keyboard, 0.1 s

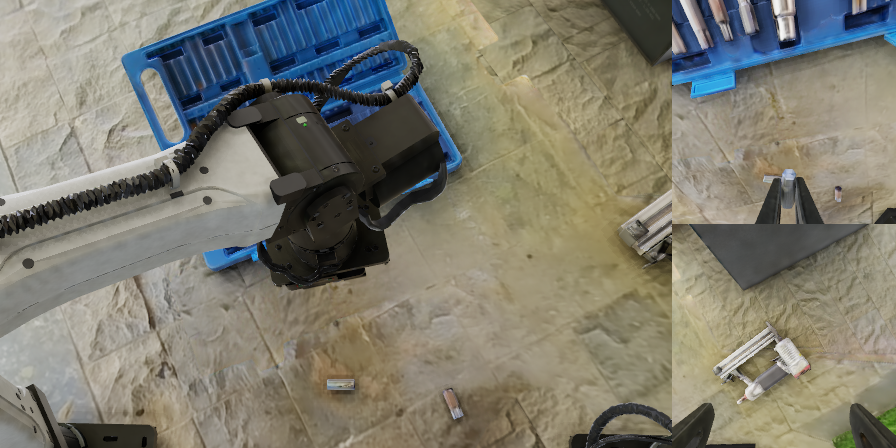R 485 394 268, 3 87 48, 100 -1 -5, 94. L -26 613 187, 5 100 3, 98 -5 19, 10. Camera 716, -4 94 35, 100 4 0

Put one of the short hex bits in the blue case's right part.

L> f1 w25 q2 x10
